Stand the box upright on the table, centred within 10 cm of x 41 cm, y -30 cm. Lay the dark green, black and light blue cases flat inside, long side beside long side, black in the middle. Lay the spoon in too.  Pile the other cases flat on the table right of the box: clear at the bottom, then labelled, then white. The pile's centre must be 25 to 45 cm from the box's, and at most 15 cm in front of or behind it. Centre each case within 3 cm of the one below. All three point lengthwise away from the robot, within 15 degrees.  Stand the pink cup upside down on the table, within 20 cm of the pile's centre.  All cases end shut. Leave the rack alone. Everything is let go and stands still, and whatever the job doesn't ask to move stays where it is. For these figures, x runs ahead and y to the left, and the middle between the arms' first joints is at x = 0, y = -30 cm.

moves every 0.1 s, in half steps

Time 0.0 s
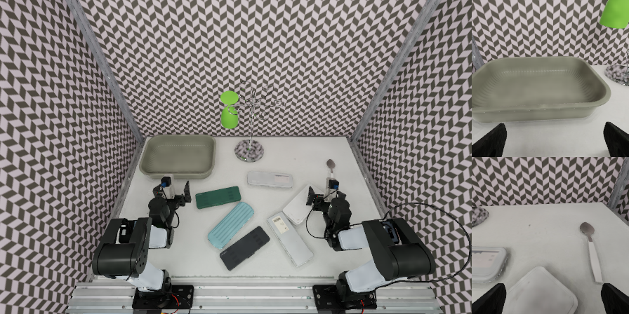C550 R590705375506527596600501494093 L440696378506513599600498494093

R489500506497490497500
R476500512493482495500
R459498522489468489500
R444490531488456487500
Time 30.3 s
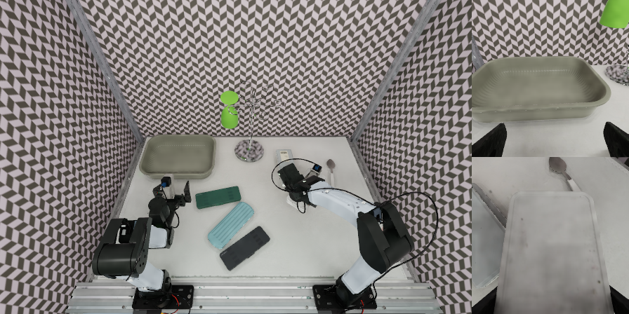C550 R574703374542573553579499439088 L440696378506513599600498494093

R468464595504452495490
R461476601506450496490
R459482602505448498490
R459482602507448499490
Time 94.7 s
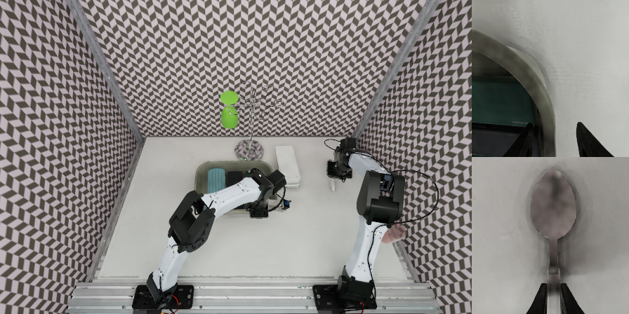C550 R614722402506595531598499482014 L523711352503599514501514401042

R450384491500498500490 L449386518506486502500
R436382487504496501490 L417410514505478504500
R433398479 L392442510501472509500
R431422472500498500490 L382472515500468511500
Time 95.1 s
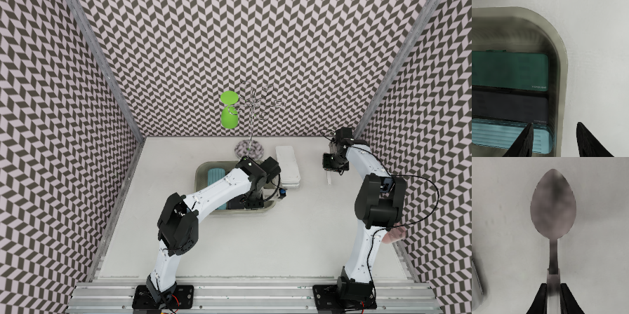C550 R604707402504595532599501486014 L516697353505599516508516402042

R430438472 L384488516500468511500
R427444473501500498490 L386494515501468509500
R424446476503500499490 L391490519503468508500
R423446478505500498490 L392488521504466506500
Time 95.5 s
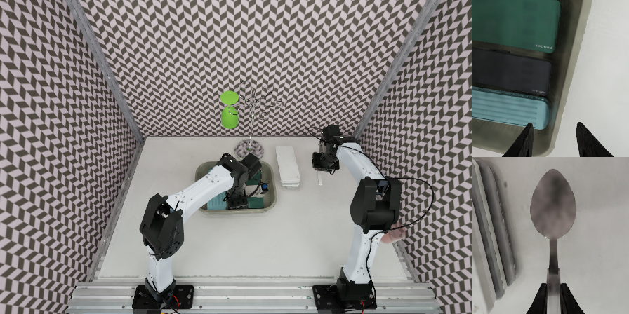C550 R590702398503595530599500490014 L500696354501599514521513403042

R425450476505500498490 L394490522507468505500
R424458476505500498490 L395496520506468507500
R424464476504500500490 L397498521506468507500
R426468475 L398496523507468505500
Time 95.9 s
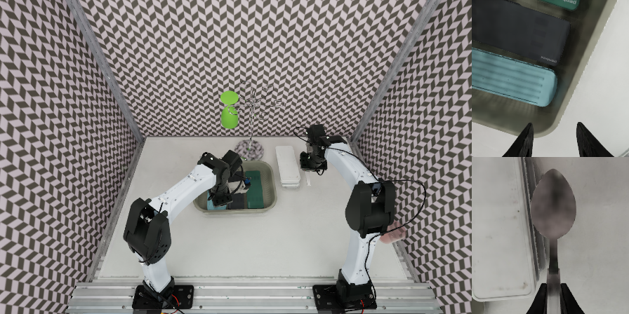C550 R575699395501595531600500494014 L485696355498599513534513407042

R426472475503502499490 L395498525507468505500
R426474475503502497490 L394498522506468507500
R425474476505502498490 L397498521506470507500
R424472480507502499490 L397500519504472506500
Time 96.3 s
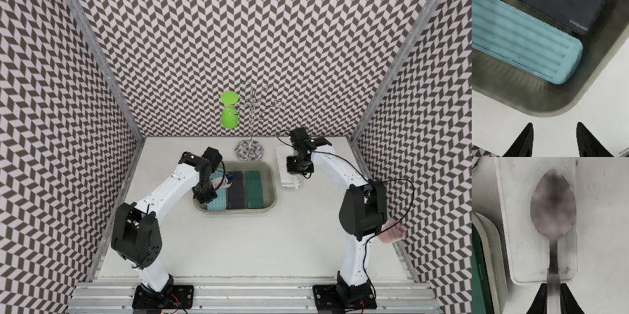C550 R561699390501596529600500497014 L470696357496599513549513414042

R425472483507502499490 L396500516504472506500
R426472485507502499490 L396500516504472506500
R426480485507502499490 L397500515503474508500
R424490485503502497490 L397500515503474508500
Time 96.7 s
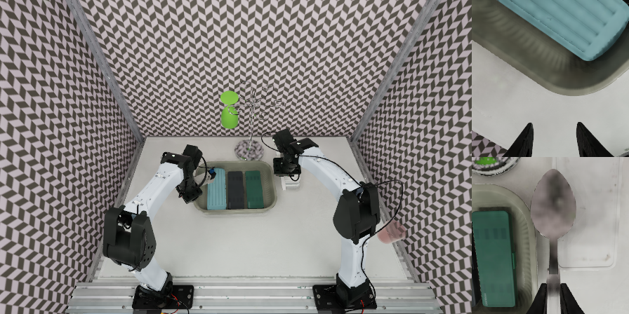C550 R547695387499595532600501501014 L455696360494599513561514422042

R425502483501502496490 L398502513501474507500
R424512485500502496490 L415502509501480507500
R427518483498502495490 L433500505502484505500
R426520485 L447500504502488505500
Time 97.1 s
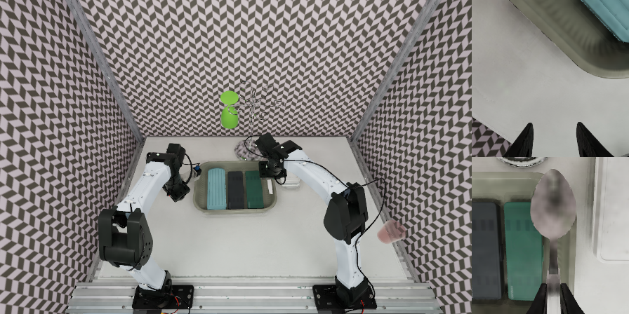C550 R533696383498595532600501504014 L444697361492599512569514429042

R428526486500502496490 L462498502502492505500
R431532485 L471498501501494507500
R433536484500502496490 L478498500501496507500
R453552494 L481498499500496506500
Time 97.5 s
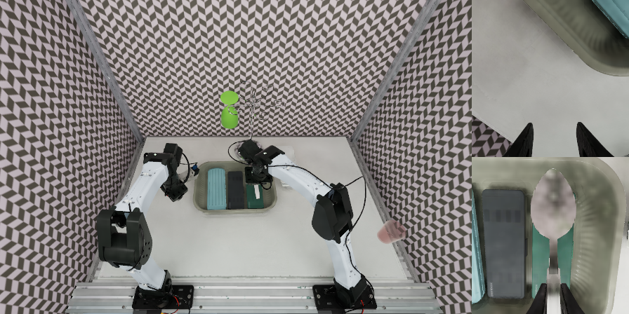C550 R520700380497595531600501507014 L442697361492599512570514430042

R474560500501504496490 L481498499500496506500
R493556506504506495490 L481498499500496506500
R501558509504506495490 L481498499500496506500
R502554512504504495490 L481498499500496506500
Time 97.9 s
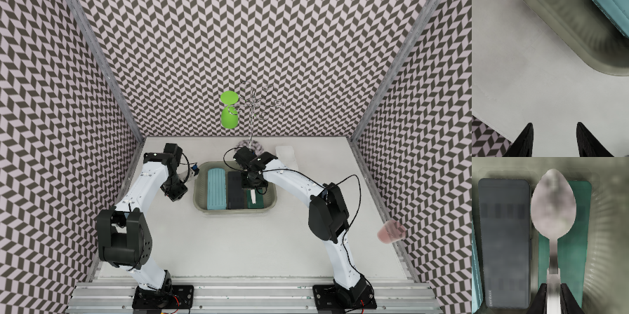C550 R517707379497595531600501506014 L442697362492599512570514430042

R500552511503504497490 L481498499500496506500
R501542509 L485498500500496504500
R501538507 L489498500
R503536508 L491498501
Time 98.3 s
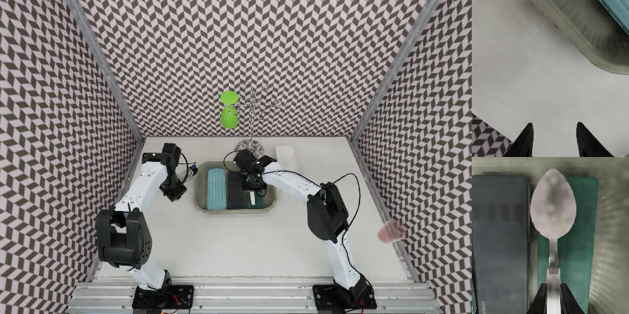C550 R517711379497595532600501506014 L441697362492599512571514431042

R504538506502502494490 L493498501
R505536504500502494490 L493498501
R505536504500502494490 L493498501
R506538502500502494490 L493498501
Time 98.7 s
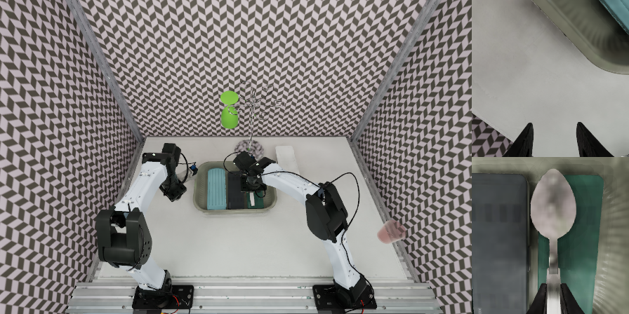C550 R517713380497595532600502506014 L441697362492599512571514431042

R508534501500502494490 L494498500
R508530501500502494490 L494498500
R506524502500502494490 L496498500
R506522502500502494490 L496498500
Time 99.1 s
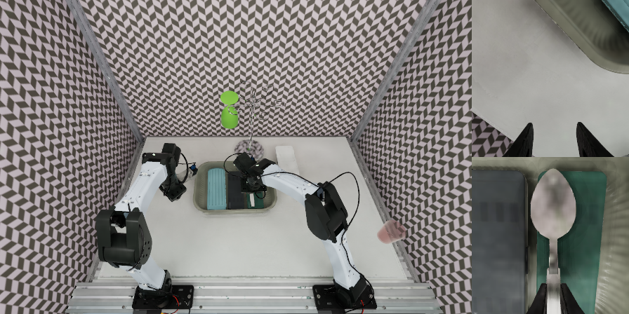C550 R517715380497595532600502506014 L441697362492599512571515431042

R506520502500502494490 L496498500
R506520502500502494490 L496498500
R506520502500502494490 L496498500
R506520502500502494490
R506520502500502494490
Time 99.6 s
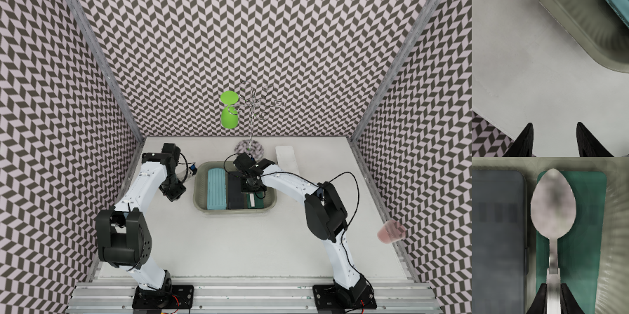C550 R517716380497595532600501506014 L440697362491599512571515431042

R506518500
R504512500
R505506498
R503506497
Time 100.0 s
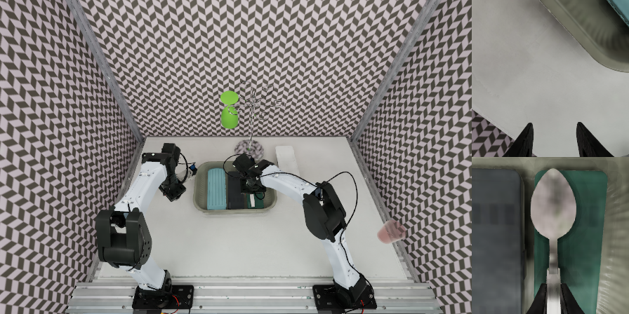C550 R517717380499594533600500506014 L440697362491599512571515431042

R503506497
R503506497
R503506497
R503506497
R503506497
R503506497
R503506497
R503506497
R503506497498502499522
R503504497498500499522
R503504497498500499517
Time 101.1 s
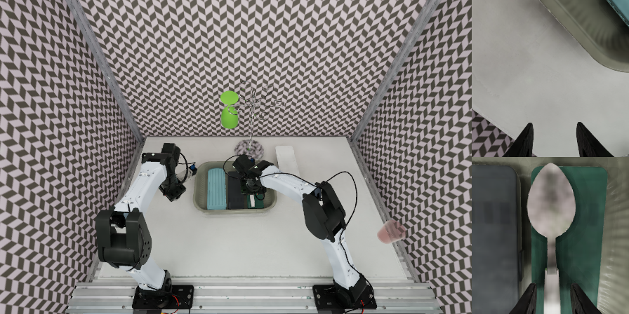C550 R518718380500595533600499505034 L440697362491599512571515431042

hold
R499494502
R499492502
R497486501
R499478502
R507436499502504501500
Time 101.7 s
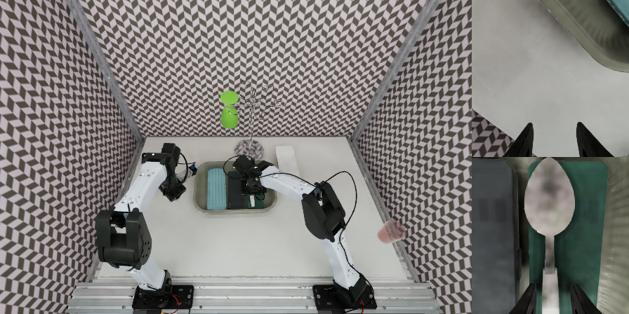C550 R518718379501595531600498505034 L440697362491599512571515431042

R512394496504506500500
R538366492510518496500
R568354482516528493500
R590372469517536490500
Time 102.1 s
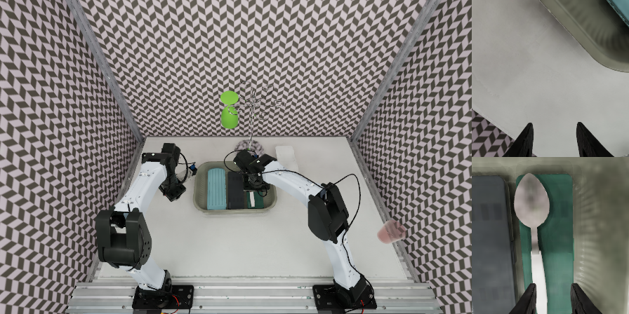C550 R523707377507594533600494497034 L440697362491599512571515431042

R597390468520538489500
R600420465520540487500
R602444466519542486500
R601454469519542486540
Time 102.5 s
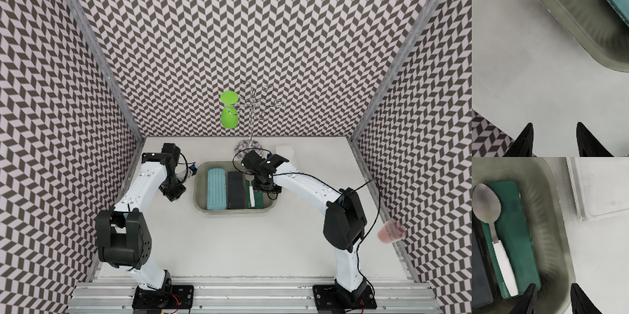C550 R536699371521591536597486479044 L440697362491599512571515431042

R601454474522544487540
R605454475524544488539
R607456476526544489520
R605458475526544489510
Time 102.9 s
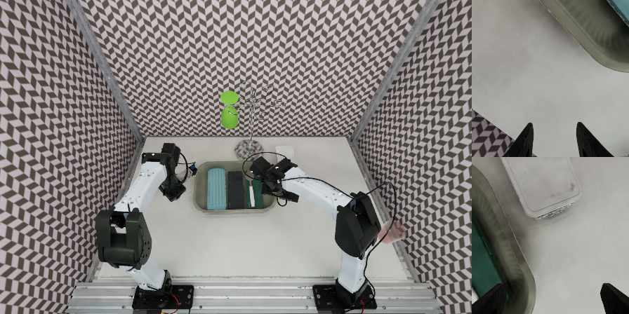C550 R550698366535586537589481460092 L440697362491599513571515431042

R603462475525544486500
R603468475525544486500
R604472473525542486500
R604474471525542486500
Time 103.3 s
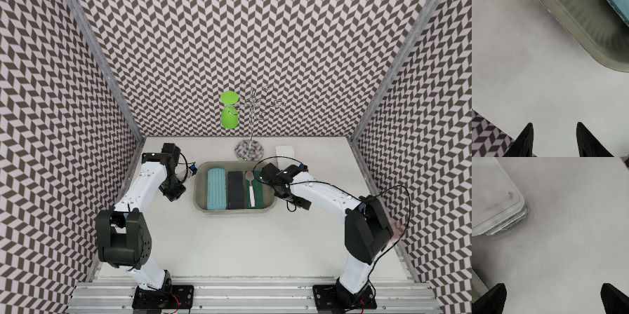C550 R564699361549580534578478441093 L440697362491599513571515431042

R603472470526542484500
R600474471526542484500
R601476469524542484500
R601478468524540484500
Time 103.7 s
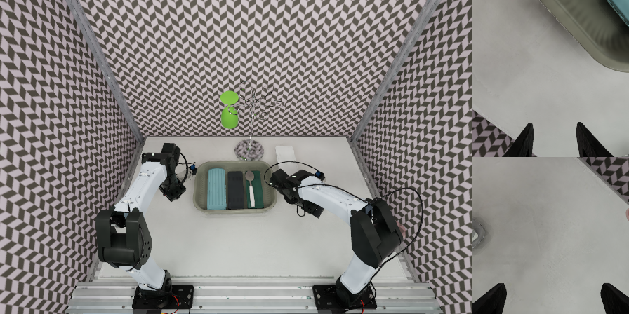C550 R578701356561574529562477425093 L440697362491599513571515431042

R601478468524540484500
R600478467524540484500
R597480468525540482500
R595482467525538482500
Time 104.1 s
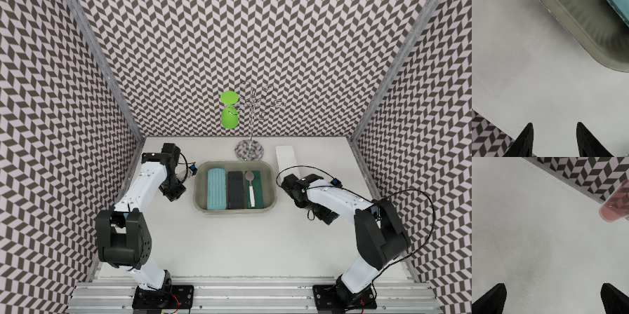C550 R593703351572567519544478413093 L440697362491599513571515431042

R595482467525538482500
R594482469525538482500
R594482471525536482500
R592484470525536482500
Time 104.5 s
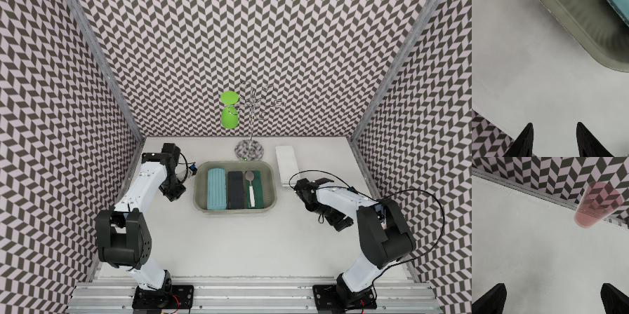C550 R607705345580559508523481404093 L440697362491599513571515431042

R592486470525536480500
R589486471525534480500
R584486473523532481500
R561484483519522484500
